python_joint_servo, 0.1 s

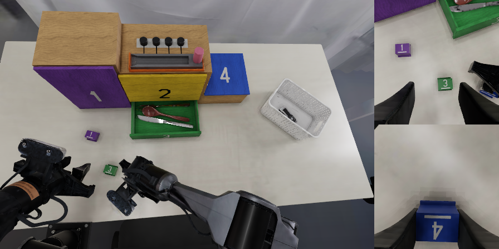R joints 65 123 -81 13 50 -78, 155 91 24, -10 13 -99, 73 69 1, 35. L joints -18 51 -42 -4 56 5, 207 217 210, 46 -18 -87, -37 -93 0, 43. Camera 150 -6 707, 29 -10 -95, -5 -99 9
right.servo_j([1.136, 2.145, -1.422, 0.222, 0.869, -1.362])
right.gripper.move(0.035)
left.servo_j([-0.316, 0.898, -0.731, -0.064, 0.969, 0.086])
left.gripper.move(0.043)

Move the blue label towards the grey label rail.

right.servo_j([1.144, 2.151, -1.402, 0.240, 0.840, -1.376])
right.gripper.move(0.000)
left.gripper.move(0.044)
